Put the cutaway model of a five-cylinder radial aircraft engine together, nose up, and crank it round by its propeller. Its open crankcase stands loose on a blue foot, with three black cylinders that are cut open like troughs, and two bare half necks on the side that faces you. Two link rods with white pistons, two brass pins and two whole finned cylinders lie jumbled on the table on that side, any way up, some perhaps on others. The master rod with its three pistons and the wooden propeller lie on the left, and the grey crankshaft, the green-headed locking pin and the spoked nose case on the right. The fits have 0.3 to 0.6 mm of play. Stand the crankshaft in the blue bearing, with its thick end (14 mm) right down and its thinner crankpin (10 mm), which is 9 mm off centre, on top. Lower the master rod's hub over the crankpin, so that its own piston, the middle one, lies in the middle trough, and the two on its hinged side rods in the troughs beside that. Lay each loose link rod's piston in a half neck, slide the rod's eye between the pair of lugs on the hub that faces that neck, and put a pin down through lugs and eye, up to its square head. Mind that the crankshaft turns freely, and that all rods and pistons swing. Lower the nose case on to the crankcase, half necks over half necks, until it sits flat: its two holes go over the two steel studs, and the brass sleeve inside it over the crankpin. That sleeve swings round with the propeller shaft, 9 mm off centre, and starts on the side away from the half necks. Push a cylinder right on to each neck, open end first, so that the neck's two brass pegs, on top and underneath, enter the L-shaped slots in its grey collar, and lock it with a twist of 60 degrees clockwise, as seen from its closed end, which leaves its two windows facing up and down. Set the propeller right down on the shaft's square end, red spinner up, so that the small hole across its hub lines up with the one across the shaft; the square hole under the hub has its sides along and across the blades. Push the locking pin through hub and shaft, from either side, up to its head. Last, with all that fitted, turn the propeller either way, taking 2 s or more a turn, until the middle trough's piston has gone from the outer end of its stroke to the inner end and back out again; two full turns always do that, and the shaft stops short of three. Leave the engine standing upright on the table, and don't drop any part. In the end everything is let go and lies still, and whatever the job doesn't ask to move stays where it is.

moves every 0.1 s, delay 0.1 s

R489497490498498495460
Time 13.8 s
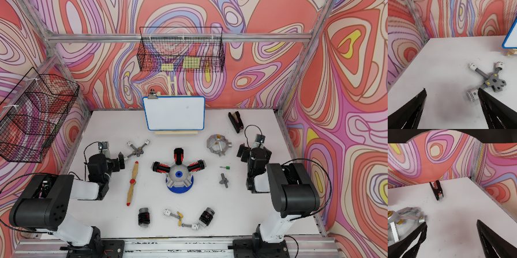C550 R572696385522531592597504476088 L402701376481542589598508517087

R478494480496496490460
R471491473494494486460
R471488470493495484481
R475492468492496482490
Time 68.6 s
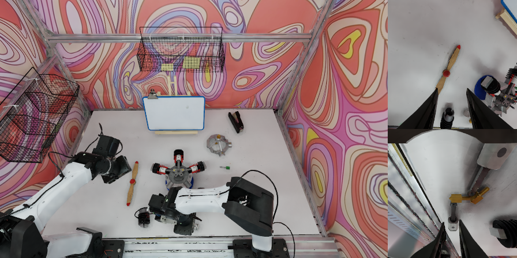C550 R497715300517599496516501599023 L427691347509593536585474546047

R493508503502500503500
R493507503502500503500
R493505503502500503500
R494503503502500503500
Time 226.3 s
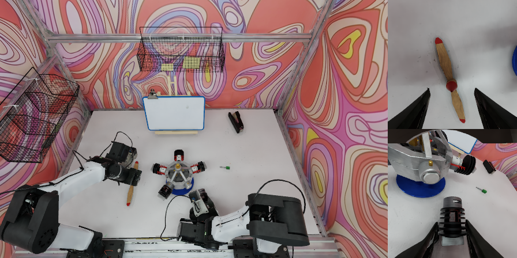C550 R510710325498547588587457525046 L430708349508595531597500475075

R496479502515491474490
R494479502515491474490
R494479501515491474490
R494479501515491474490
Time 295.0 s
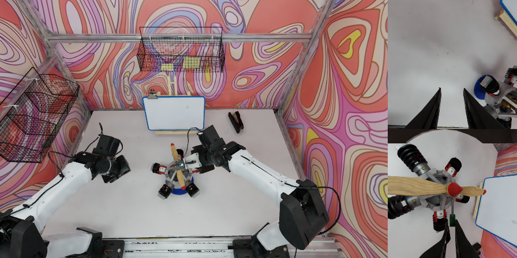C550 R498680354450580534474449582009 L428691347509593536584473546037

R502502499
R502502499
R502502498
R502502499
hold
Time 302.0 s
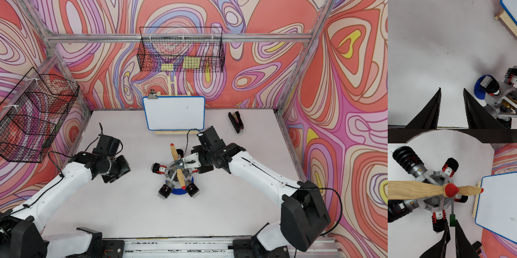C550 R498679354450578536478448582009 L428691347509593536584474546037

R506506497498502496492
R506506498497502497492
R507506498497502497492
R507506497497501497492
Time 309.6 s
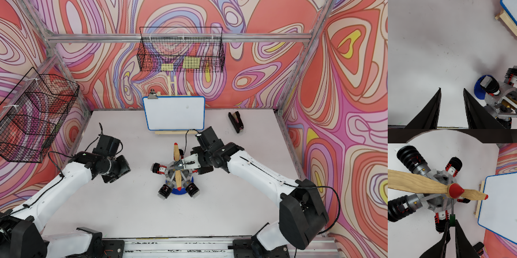C550 R498681353450580533477451584009 L428691347509593536584474547037

R510500509502505498492
R511499510503505497492
R510500510503505497492
R510500510503505497492
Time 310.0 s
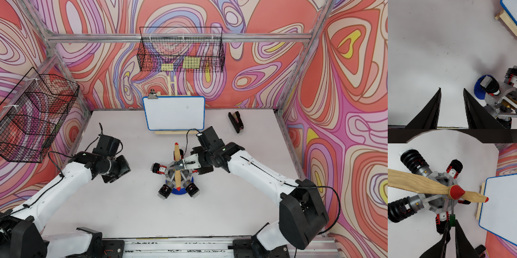C550 R497680352449580531477452585009 L428691347509593536584474547037

R510500510503505496492
R509500509503505496492
R509500510503505496492
R509500510503506496492
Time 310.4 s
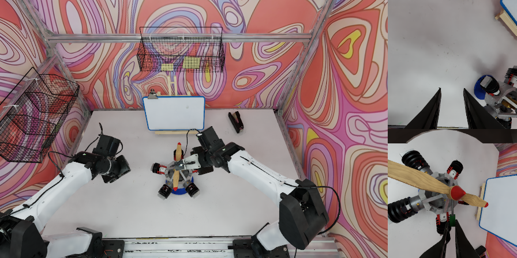C550 R497680352449580531476452585009 L428691347509593536584474547037

R509500510503506496492
R509500510503506496492
R509500510503505496492
R510500510504505496492
R509500510503505496492
R509500509503505496492
R509500509503505496492
R508499508503505497492
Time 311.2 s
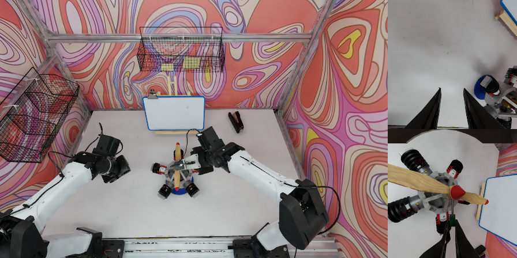C550 R498680353450580532477452584009 L428691347509593536584474547037

R507499507502504498492
R506500505502503498492
R503499503
hold
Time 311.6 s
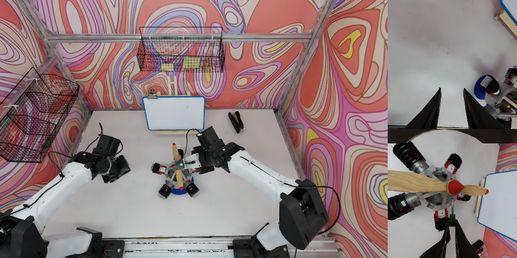C550 R499681354454581536477450584009 L428691347509593536584474547037

R499498499
R498498499
R498498499
R498498499
R499498499
R499498499
R498499499
R498499499
hold
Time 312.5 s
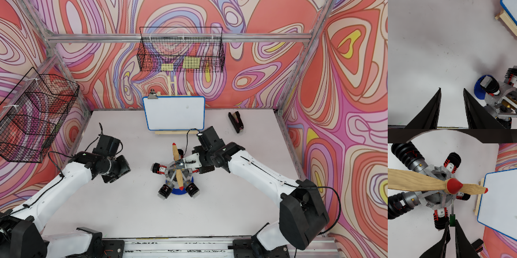C550 R499681354453581536478450584009 L428691347509593536584474547037

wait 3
R499499499
R499499499
R498499498
R499499498
R498499498
R498500498
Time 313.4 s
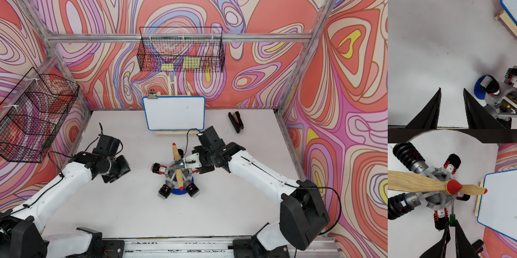C550 R499680354452580536478450584009 L428691347509593536584474547037

R498500498
R498501498
hold
hold
hold
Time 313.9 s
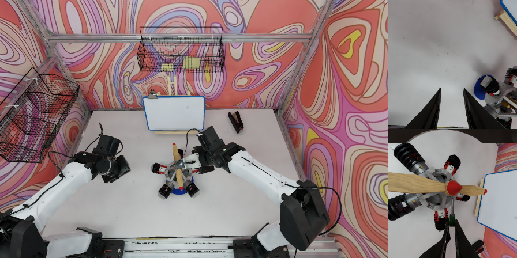C550 R499680354452580535478450584009 L428691347509593536584474547037

hold
hold
hold
R502500501
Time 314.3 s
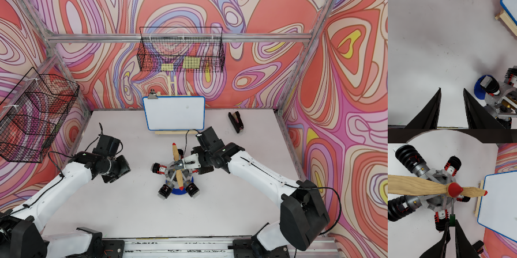C550 R498680353452580535478450584009 L428691347509593536584474547037

R501501500500499500492
R499501499
R499501498
R498500498
R498501498
R497501497500498500492
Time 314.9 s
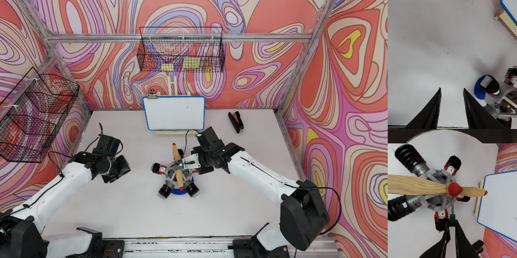C550 R498680353452580535478450584009 L428691347509593536584474547037

R498501498
R499501498
R499501499
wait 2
R498501499
R498501499
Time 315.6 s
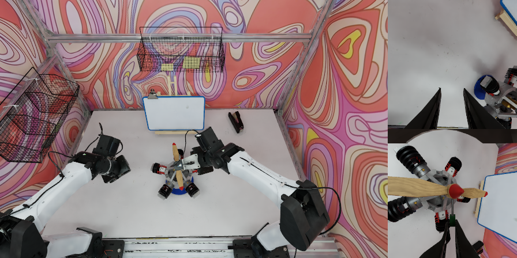C550 R498680353452580535477450584009 L428691347509593536584474547037

R498501499
R498501500
R497501500
R497501500
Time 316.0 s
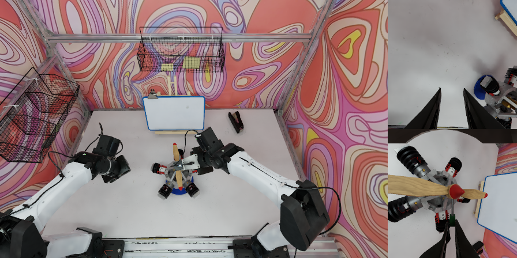C550 R497680353452580535477450584009 L428691347509593536584474547037

R496500500
R498501500
R498501501
R498501501
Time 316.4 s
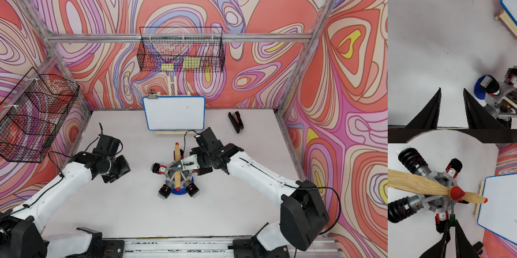C550 R497680352452580535477450583009 L428691347509593536584474547037

R499501501
R499501501
hold
hold
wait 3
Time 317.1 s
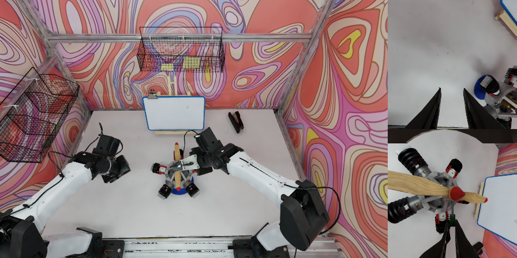C550 R497680353452580535477450583009 L428691347509593536584474547037

hold
hold
hold
hold
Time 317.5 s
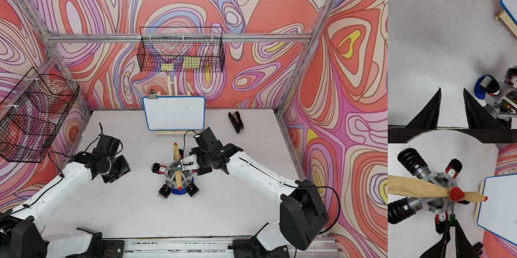C550 R497680353451580535477450583009 L428691347509593536584474547037

R499500500
R498500500
R497500500
R496500499
R496500499
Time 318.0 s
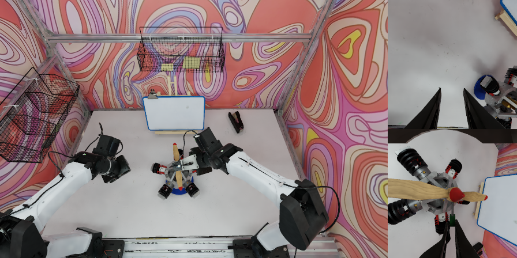C550 R496680353451580535477450583009 L428691347509593536584474547037

R495500499
R495500499
R494500498
R496500498
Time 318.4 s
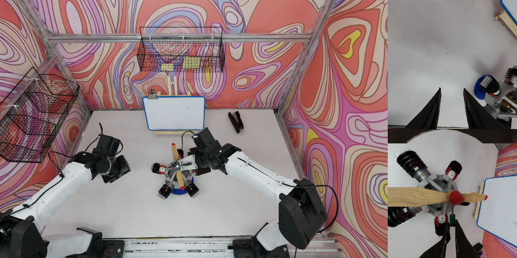C550 R494680352451580535476450583009 L428691347509593536584474547037

R497500499
hold
hold
hold
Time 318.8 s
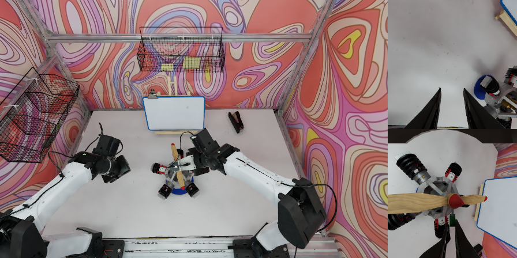C550 R494680352451580535476450583009 L428691347509593536584474547037

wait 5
R500500499
R499500499
R498500499
R497500499
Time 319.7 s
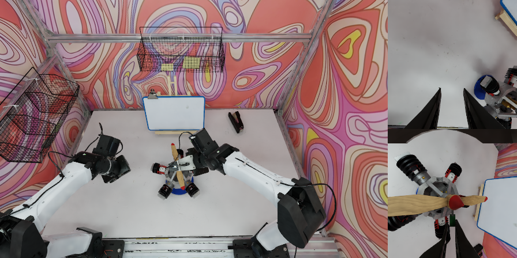C550 R493680352452580535477450583009 L428691347509593536584474547037

R496500498
R496500498
R496500498
R496500498
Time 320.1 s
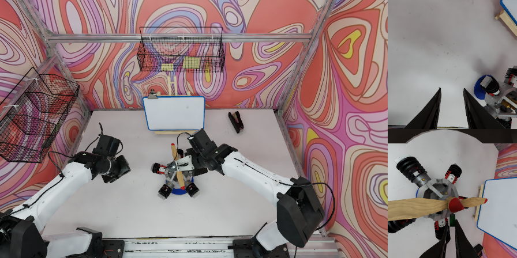C550 R492680352452580535477450583009 L428691347509593536584474547037

R496500498
R496500498
R496500498
R495500498
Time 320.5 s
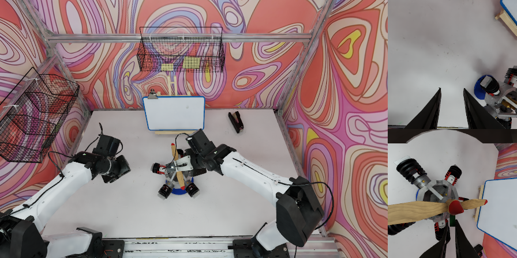C550 R491680351452581535477450583009 L428691347509593536584474547037

R496500498
R497500499
hold
hold
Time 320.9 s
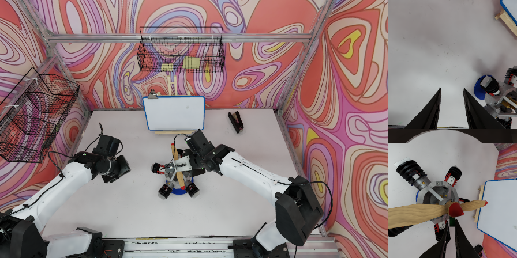C550 R490680351452581535477450584009 L427691347509593536584474547037

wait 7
R499500499500500500514 L485500502500494500500
R499500499500500500510 L470500504500488500500
R500500499500500500508 L458500506500483500500
R502499501 L456501505500483500500
R505491499 L472501502500489500500
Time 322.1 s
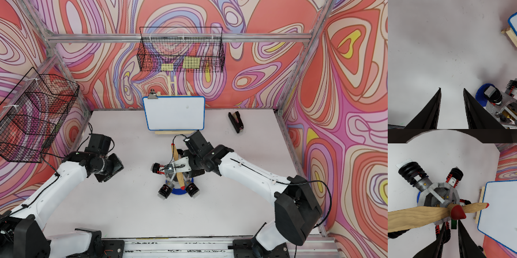C550 R490681350452581534476451584019 L416690349503593537576473560037

R508484495 L487501501500495500500
R512475489500500499500
R515467485500499498500
R515477482498496491500
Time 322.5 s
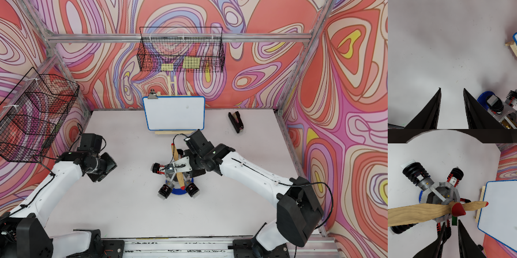C550 R491675348453581534475451584019 L412690349501593537572473564037

R515494480496493484500
R515512478493490477500
R518524478492488472500
R520527480492489472500
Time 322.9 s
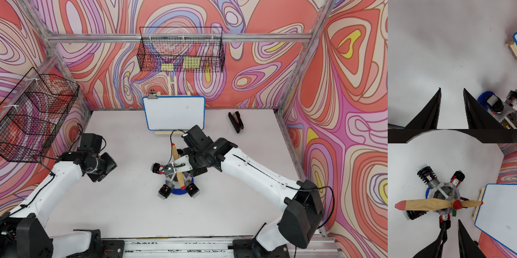C550 R492675344464590525461461583019 L412690349501593537572473564037

R521523482493490475500
R519515487496492482500
R515512492498495488500
R512511495499497492500
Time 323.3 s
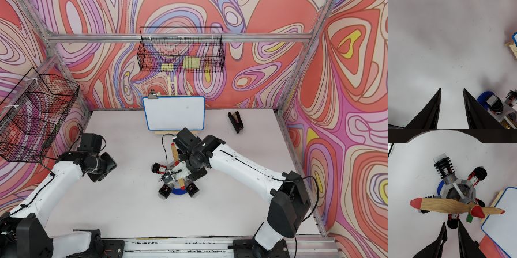C550 R494679341475595519451470582019 L412690349501593538572473564037

R510512496499498494500
R509515496499498494500
R509518496499498494500
R509519496499498495500
